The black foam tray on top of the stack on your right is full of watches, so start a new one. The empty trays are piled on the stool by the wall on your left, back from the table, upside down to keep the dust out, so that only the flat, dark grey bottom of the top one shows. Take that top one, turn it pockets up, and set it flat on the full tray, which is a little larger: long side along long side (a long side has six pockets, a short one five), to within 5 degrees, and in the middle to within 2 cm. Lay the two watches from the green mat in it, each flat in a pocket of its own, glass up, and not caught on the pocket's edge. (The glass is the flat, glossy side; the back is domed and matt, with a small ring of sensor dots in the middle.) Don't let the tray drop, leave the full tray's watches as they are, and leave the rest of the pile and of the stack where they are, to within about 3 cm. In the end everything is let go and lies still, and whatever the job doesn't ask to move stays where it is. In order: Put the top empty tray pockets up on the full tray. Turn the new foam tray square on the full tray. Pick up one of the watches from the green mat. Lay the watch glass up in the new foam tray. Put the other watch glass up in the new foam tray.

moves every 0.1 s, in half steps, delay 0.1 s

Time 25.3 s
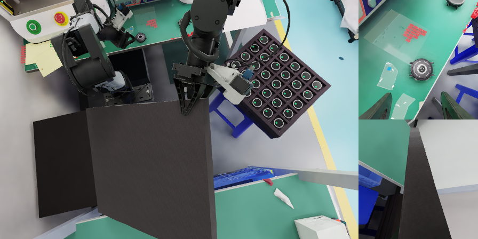C578 R503607271476541412447418477028 L444688380545577545571499430065

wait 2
R509484506496496501490
R515468514489494502490
R542442534482484498490
R564428555479476493490
R574436565483472486490
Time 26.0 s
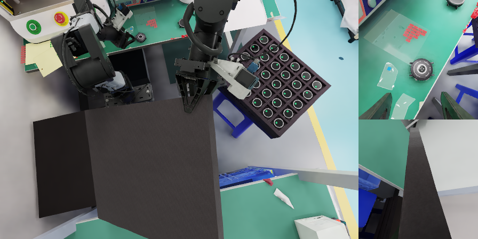C578 R507601274481536409448417478028 L444688380545577545571499430065

R575450569486470479490
R570464564489470477490
R569478558495468474490
R571482560498466473490
R565482561498468473490
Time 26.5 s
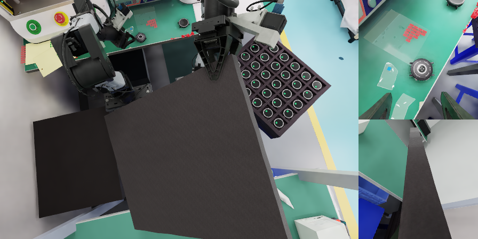C578 R520592287502531405442423474028 L444688380545577545571499430065

R566478565498466473490
R566482572500464471490
R557488559502470474490
R558490564502466472490
R563494569507462469490
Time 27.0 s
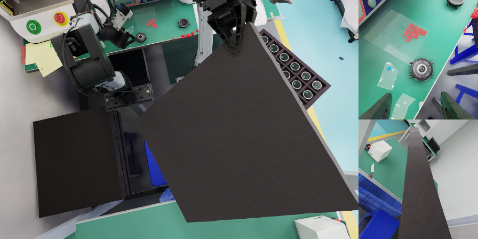C578 R530588299524528407437431463028 L444688380545577545571499430065

R551498556507468475490
R551502556510468473490
R555508559516464473490
R561518560525460469490
R564518555528458467490
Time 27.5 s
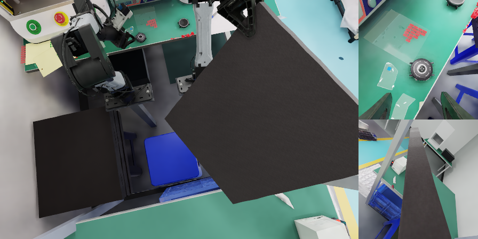C578 R538589309545530416436445446028 L444688380545577545571499430065

R563524538531460468490
R562532524537460469490
R563542501545462473490
R563554483553464475490
R564558461557464473490
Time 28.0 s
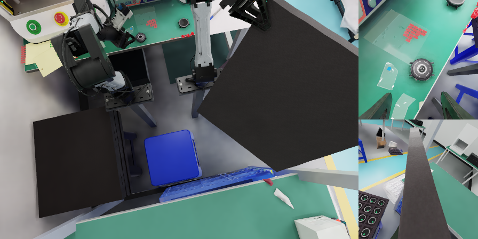C578 R548593313566535433442467425028 L444688380545577545571499430065

R562556448553462473490
R561556446549460470490
R556560449554464469490
R537550471546474475490
R536544467540474474490
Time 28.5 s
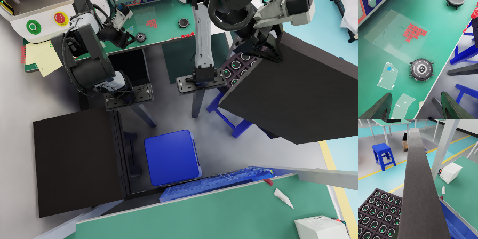C578 R556603299580542457454497411028 L444688380545577545571499430065

R536546467539470470490
R531538480533474472490
R530546476539474472490
R530550476539472470490
R526542485535476471490
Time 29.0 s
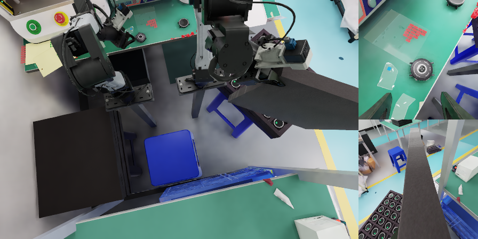C578 R561612291588541474465516408028 L444688380545577545571499430065

R524550483539478470490
R524554483542478468490
R519542496537480469490
R519546496539482470490
R521554496544484468490
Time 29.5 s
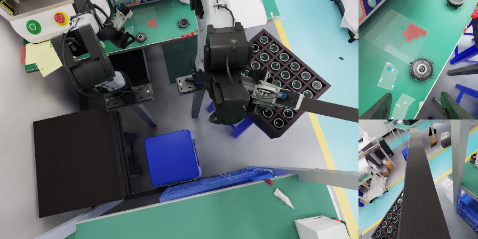C578 R564624283592538490474538411028 L444688380545577545571499430065

R518542502539486470490
R518550504545486471490
R519554508548488469490
R518546510545490471490
R518550512547492471490
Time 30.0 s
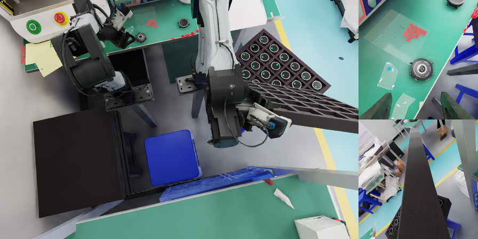C578 R565639279594535502480558421028 L444688380545577545571499430065

R520550512549492470490
R517544514547494471490
R517548516549496474490
R517550518549498474490
R517544518549500474490
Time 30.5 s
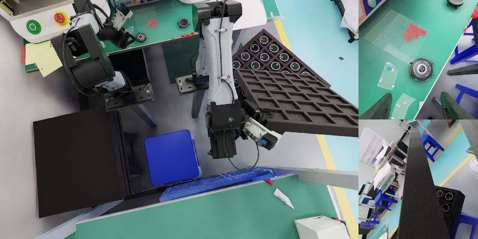C578 R567653278594531514486573433028 L444688380545577545571499430065

R514550519550502476490
R514550519552504476490
R513548517550506478490
R510552521551506480490
R510554521549508480490
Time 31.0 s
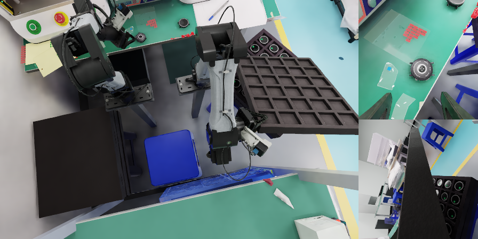C578 R569668280594526524489587452028 L444688380545577545571499430065

R509558523551510482490
R507560526548510484490
R505560526548512488490
R502562527547512490490
R500562529545512491490
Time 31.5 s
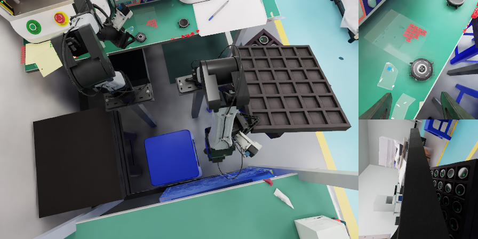C578 R569685284593518531491596472028 L444688380545577545571499430065

R497564532542512493490
R495566534542510495490
R496536528534512493490
R494536529532510495490
R490544528529508498490
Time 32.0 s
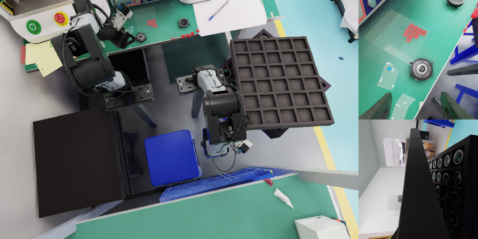C578 R568700289593512536492599486028 L444688380545577545571499430065

R485560532533508499490
R483566529527504500490
R482568527523502499490
R482558525519502498490
R482558525518502494490
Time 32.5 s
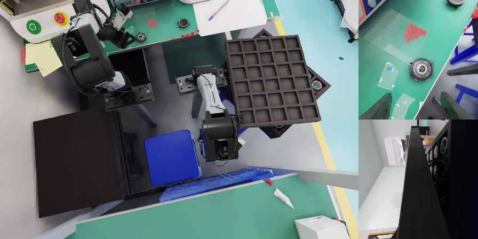C578 R565716293592510539492600494028 L444688380545577545571499430065

R483560523514500491490
R485548523515500489490
R486530528513498488490
R490512527512500490490
R493506525511502494490
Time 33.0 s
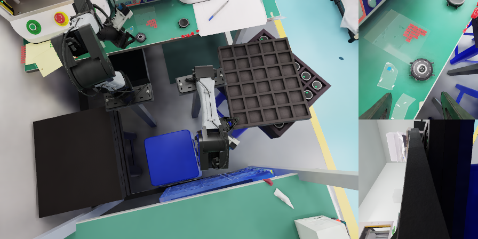C578 R563729295591504542498600495028 L444688380545577545571499430065

R493504521511502496490
R494504519509502498490
R494502519506502499490
R494498519
R494496519
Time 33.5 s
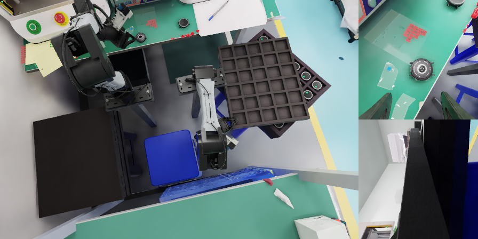C578 R563731295591504542497600497028 L444688380545577545571499430065

R494494519
R494494517503502497528
R493494515503504497528
R483496502503508497522
R478498487504512499500
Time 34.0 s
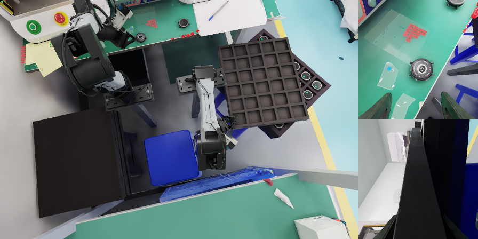C578 R562731295591504541499600493055 L444688380545577545571499430065

R477498483506512499500
R478496489510506500500
R480492496512502501500
R481492502512498501500
R483492504512498501500
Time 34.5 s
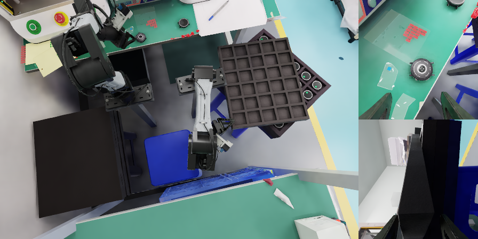C578 R557732292593504537499600492055 L444688380545577545571499430065

R485492503512498501500
R488488510514496501500
R491486514516494501500
R493486515516494501500
R496488511516496501500
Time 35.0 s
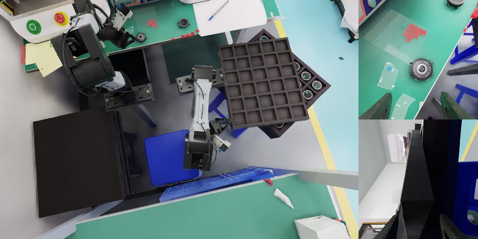C578 R555731293591504541499600492055 L444688380545577545571499430065

R499488506514500501500
R499490504514502501500
R500490502514502501500
R500490502514504501500
R502494502510502502500
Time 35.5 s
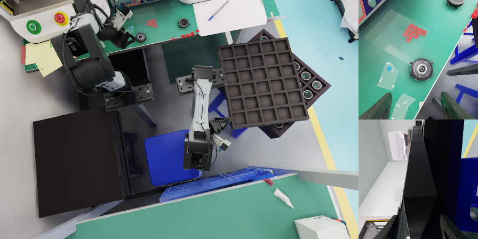C578 R554731293591503542499600495055 L444688380545577545571499430065

R502496502508502502500
R502496502508502502500
hold
hold
hold
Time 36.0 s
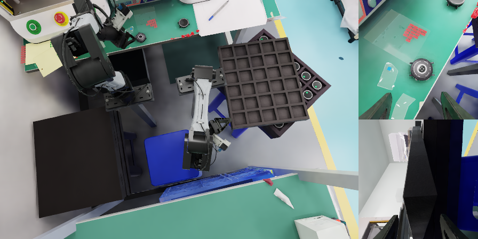C578 R554730293591502542498600498055 L444688380545577545571499430065

hold
R493494492498506500500
R485488484496510499500
R464458476495518503500
R449430469494522507500
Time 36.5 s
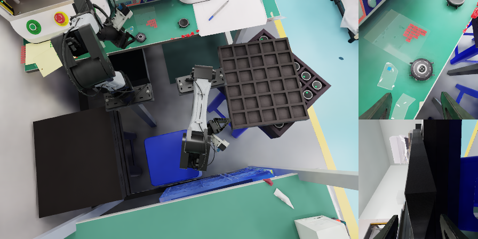C578 R552729293593501537498600501055 L444688380545577545571499430065

R438410464492526517500
R435410468492528527500
R439416481499530533500
R443422488507530534500
R446432493509532533500
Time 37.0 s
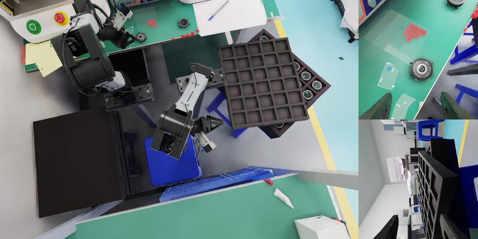C578 R539710287598516512484599500055 L444688380545577545571499430065

R448438495509534535500
R451444500509536533500
R453448500509538533500
R454454502509538533500
R456458503509540533500
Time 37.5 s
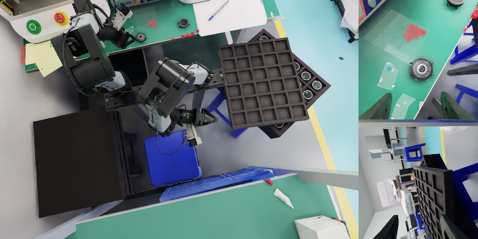C578 R529698287592536487466593511055 L444688380545577545571499430065

R458464505510542531500
R458466507510542529500
R457470509511544527500
R455472511511544527500
R453476517513544523500
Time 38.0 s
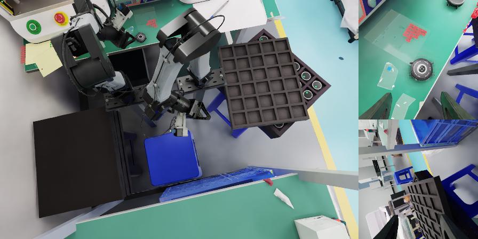C578 R520690288576554463454584528055 L444688380545577545571499430065

R451478518514546519500
R446480521515546517500
R444482525513546517500
R440484530513546515500
R435484535515546516500
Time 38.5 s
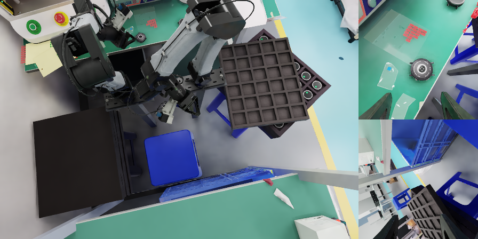C578 R509686293554565446460576551055 L444688380545577545571499430065

R432484541515544514500
R427482546515544516500
R427482554515544516500
R432482561517542514500
R440484571518540512500
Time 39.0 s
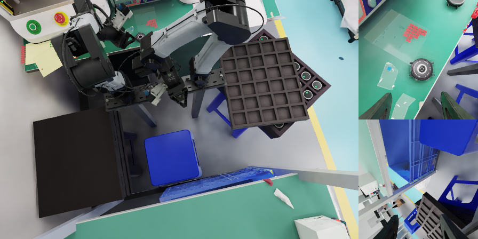C578 R498684303533571438483569570055 L444688380545577545571499430065

R445488576518540510500
R456492581519538508500
R463494584518538504500
R473496586516536501500
R479498588516536499500
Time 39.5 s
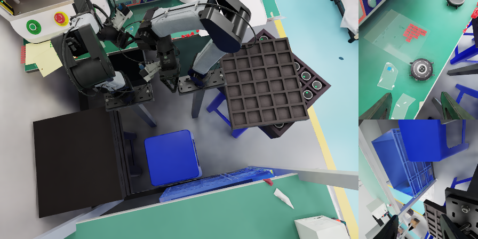C578 R491683319514576436512562577055 L444688380545577545571499430065

R490500586517534498500
R496502585517536498500
R505504583515536495500
R511506582516536493500
R518506580514536491500
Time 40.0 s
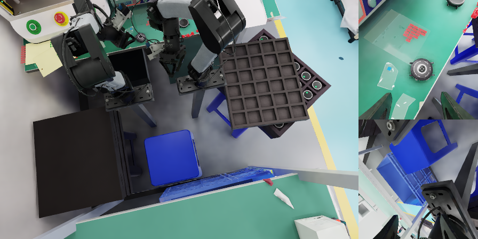C578 R492684334500579438542556571055 L444688380545577545571499430065

R524508577514538491500
R531510574515538489500
R536510571517538489500
R542512569517540487500
R547512565516540485500
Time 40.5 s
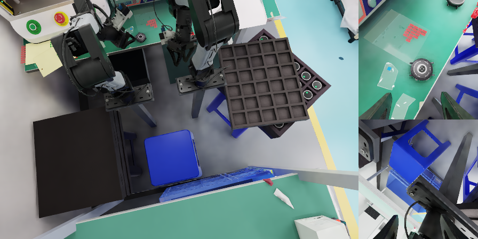C578 R499687346488581443568549555055 L444688380545577545571499430065

R554512561516540483500
R559512558514542483500
R564510553514542481500
R569512550514542481500
R574512545514542481500
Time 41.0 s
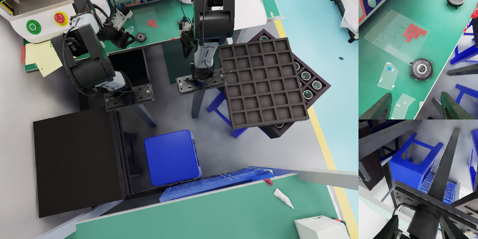C578 R511690354478584451587539529055 L444688380545577545571499430065

R577510541513542478500
R581510534511540478500
R585510533511540476500
R588510527511540476500
R591510524511542476500
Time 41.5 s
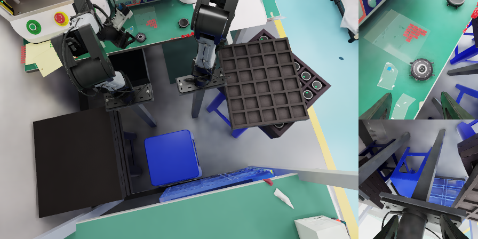C578 R526694357472588462596529499055 L444688380545577545571499430065

R592510518509542475500
R596510512507542475500
R596510509507540475500
R599510505507542475500
R600510499507542475500
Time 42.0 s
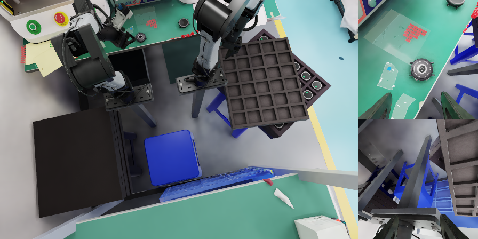C578 R542698357472592473593519467055 L444688380545577545571499430065

R603510496507542475500
R576502500505526478500
R574502498505526478500
R585506496505532477500
R577504496504526480500
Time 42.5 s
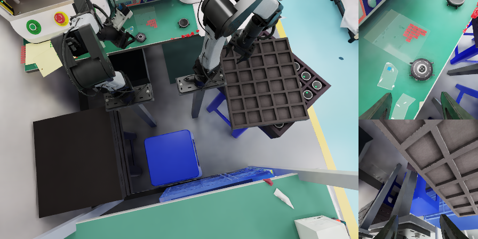C578 R556701354475595482583511445055 L444688380545577545571499430065

R577502492504528480500
R586504488507532479500
R578502490505528478500
R581502487505528478500
R587504484505532478500
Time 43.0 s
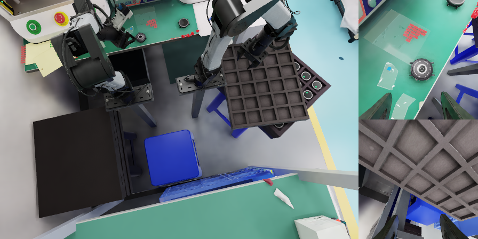C578 R567704350479597489570507429055 L444688380545577545571499430065

R581502485504528480500
R577502484504528480500
R577500484505526478500
R580500482505528478500
R561496491504520482500
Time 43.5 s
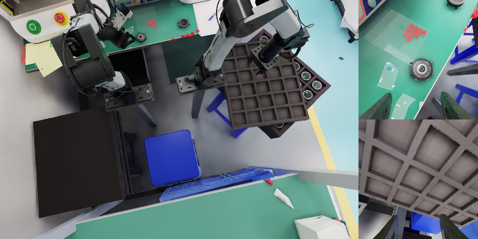C578 R579707344486599494555503416055 L444688380545577545571499430065

R557494494505516485500
R554492495506514483500
R556492496506514483500
R551492501505512485500
R549492502505510485500
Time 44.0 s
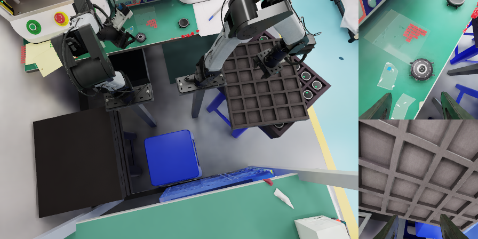C578 R585709342490599496546501411055 L444688380545577545571499430065

R548490504505510485500
R542488505505508487500
R543488507505508485500
R545488508505508485500
R543488509505508485500
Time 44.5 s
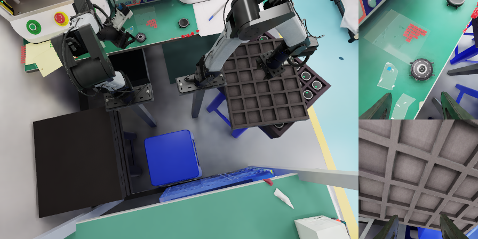C578 R588709341493600497542500409055 L444688380545577545571499430065

R537488508505506487500
R533486509504502489500
R531486509504502489500
R531486509504502489500
R531486509504502489500
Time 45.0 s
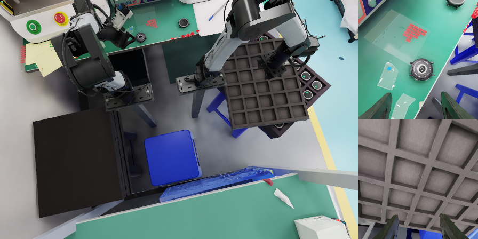C578 R589709341495600498540500409055 L444688380545577545571499430065

R525488505504500493500
R516490503
R508494502
hold
hold
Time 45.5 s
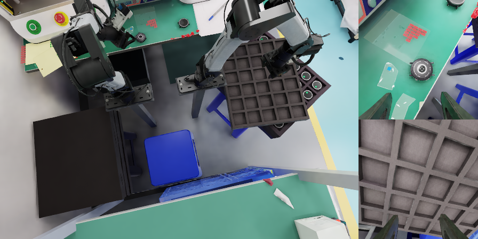C578 R592708342498600500540500408055 L444688380545577545571499430065

hold
R489514496499502506500
R477528493498502510500
R473556490497514514500
R468580489496524518500
R460572487496524518500
R466570488497532512500
R485570493497540503500
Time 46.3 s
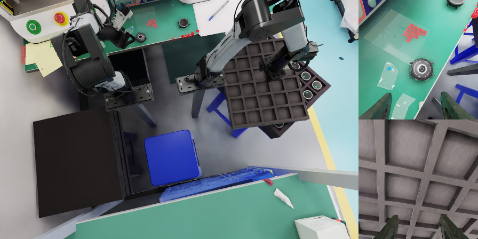C578 R593718341495600499530501405055 L444688380545577545571499430065

R489568496498538502500
R478560495499532504500
R478540495499520504500
R482528496499512504500
R478522497499506506500
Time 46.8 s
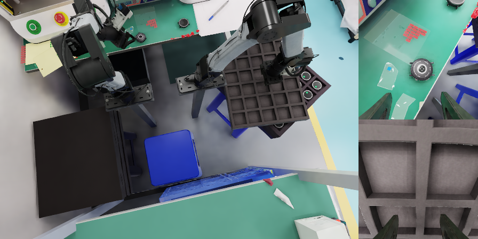C578 R597727341501600500514500401055 L444688380545577545571499430065

R474518496499504506500
R472516496499502506500
R470516496498502508500
R468516495498502510500
R468516495498502508500
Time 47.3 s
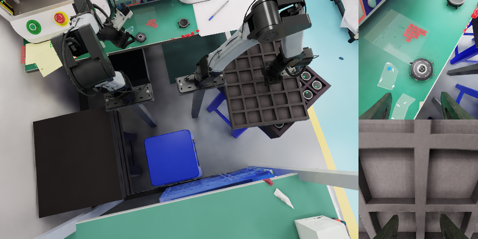C578 R597727341502600500512500401055 L444688380545577545571499430065

R474512496498502508460
R484508497499502504460
R494504499500500502466
R496502499500500502484
R498500502500500500488
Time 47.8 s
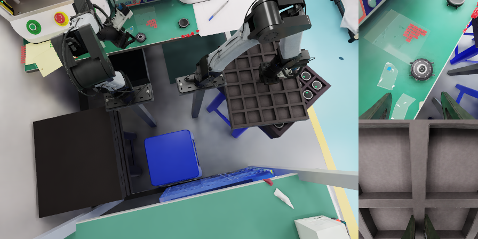C578 R594729341499600500512500401012 L444688380545577545571499430065

R498502502500500500489
R498502502500500500489
R506492501500500498490
R514484503501500494490
R527470506502498492490
R541456507502496490490
R559454511502484490490
R575454514500472490490
R588462519501460488490
R582474518501454488490
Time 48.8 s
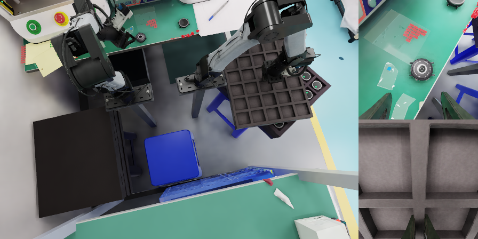C578 R600725341499600500519500402012 L444688380545577545571499430065

R565482514500458492490
R552484515499456494490
R552484517499458494490
R549482519501460494490
R545482518502466492490
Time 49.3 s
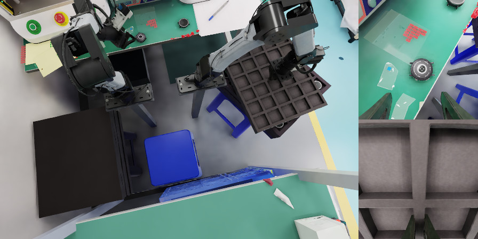C578 R606725343497600500540501408012 L444688380545577545571499430065

R535486518501462494490
R525490518501456496490
R521490517500458498490
R525488516501462494490
R534484515502464490490
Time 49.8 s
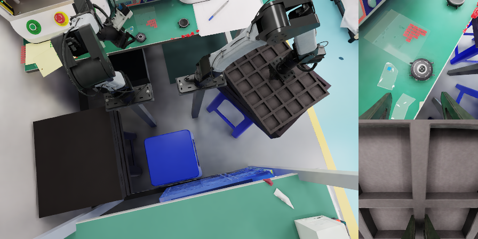C578 R606726344495600499557502418012 L444688380545577545571499430065

R532484515502472490490
R530484515502480492490
R530484515502486492490
R530484515504486493490
R528484514504488493490
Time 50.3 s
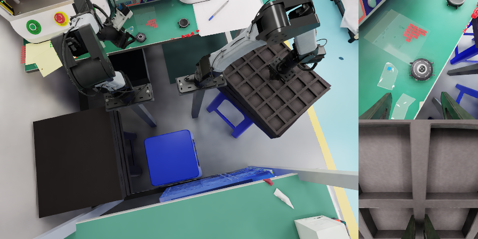C578 R606727344495600498563502422012 L444688380545577545571499430065

R530482515504488493490
R524484513502492492490
R515490507501496494490
R506494501
R504494499
